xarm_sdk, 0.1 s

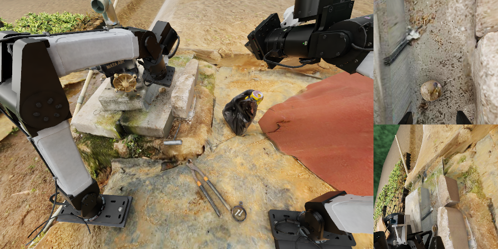R 378 -132 327, 83 40 -40, -10 -60 -80, 0. L 433 152 158, 53 10 -84, -12 -97 -19, 46. Camera -84 -8 537, 63 9 -77, 8 -100 -5
right.set_servo_cartesian([377.9, -131.6, 327.1, -116.6, -27.2, -51.5])
right.set_gripper_position(0)
left.set_servo_cartesian([432.6, 152.1, 158.4, -167.3, -30.5, -13.8])
left.set_gripper_position(409)

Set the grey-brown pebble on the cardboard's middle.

right.set_servo_cartesian([379.0, -131.2, 328.7, -116.4, -27.3, -51.7])
left.set_servo_cartesian([435.4, 156.1, 157.4, -166.2, -30.0, -13.9])
left.set_gripper_position(400)
